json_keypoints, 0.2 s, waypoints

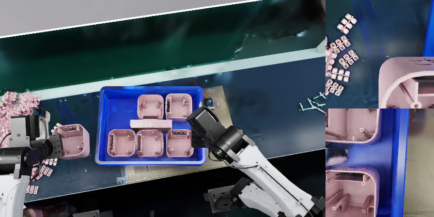R 224 -194 176, 36 6 -93, -13 -98 -11, 17. L 261 275 208, 32 -6 -95, -4 -100 5, 3. Camera 45 -34 1051, 31 -5 -95, -17 -99 0
{"right": {"points": [180.6, -200.9, 288.1, 226.1, -175.8, 178.4, 221.3, -211.9, 174.3]}, "left": {"points": [222.7, 282.2, 320.9, 261.0, 263.9, 208.1, 261.8, 287.0, 207.0]}}

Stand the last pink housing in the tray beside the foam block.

{"right": {"points": [183.2, -215.1, 307.5, 226.3, -180.9, 199.1, 224.3, -218.9, 193.2]}, "left": {"points": [238.6, 263.8, 332.9, 280.0, 245.7, 221.2, 280.6, 265.7, 220.0]}}
